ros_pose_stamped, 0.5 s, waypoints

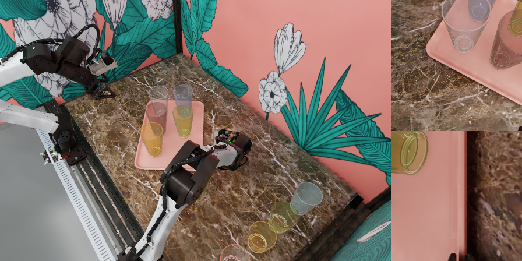R 406 -75 17, -6 78 -62, 59 -48 -65, 8. L 224 262 230, 64 -11 -76, -18 -98 -1, 91. Camera 39 -508 873, 38 50 -78, 79 -61 0
right_pose: {position: {x: 0.4062, y: -0.0747, z: 0.0169}, orientation: {x: -0.853, y: -0.290, z: -0.109, w: 0.421}}
right_gripper: {position: 0.0079}
left_pose: {position: {x: 0.2238, y: 0.2619, z: 0.2304}, orientation: {x: 0.934, y: -0.086, z: 0.347, w: 0.029}}
left_gripper: {position: 0.0906}

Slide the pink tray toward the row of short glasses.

right_pose: {position: {x: 0.4011, y: -0.1585, z: 0.0175}, orientation: {x: -0.854, y: -0.299, z: -0.093, w: 0.416}}
right_gripper: {position: 0.0000}
left_pose: {position: {x: 0.2236, y: 0.2619, z: 0.2303}, orientation: {x: 0.934, y: -0.086, z: 0.346, w: 0.028}}
left_gripper: {position: 0.0916}
